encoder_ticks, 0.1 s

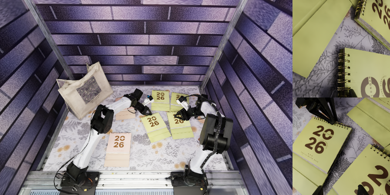R joints -15 103 71 -54 -48 -55, 357 -276 118, 26 69 -67, 72 -61 -35, 42. L joints -32 150 124 -40 45 10, 427 -95 22, -12 -74 -66, -75 -37 55, 15. Camera -124 -55 882, 64 -1 -77, 0 -100 1
1873,3219,2859,1431,1501,1422,42,1687,3757,3457,1589,2560,2157,15

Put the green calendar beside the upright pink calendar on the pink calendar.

1873,3219,2859,1431,1501,1422,42,1687,3733,3472,1592,2571,2160,0
